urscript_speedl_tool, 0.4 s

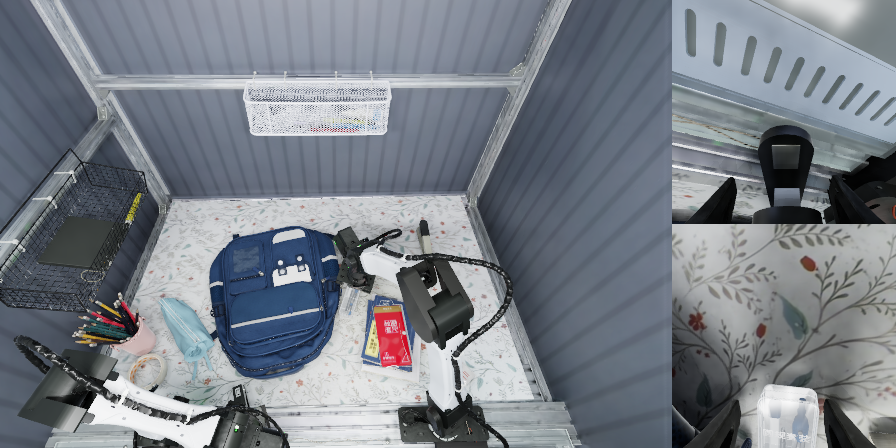R 42 883 486, -6 97 24, 95 13 -29, 57. L -216 881 106, -8 98 18, -92 0 -38, 66. Camera 903, -1 78 63, 100 1 0

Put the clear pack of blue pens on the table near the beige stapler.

speedl(in_tool([0.000, 0.000, 0.001, 0.00, 0.01, 0.00]), a=5) # right
rq_move(101) # right
speedl(in_tool([0.002, 0.000, -0.002, 0.00, 0.01, 0.00]), a=5) # left
rq_move(73) # left
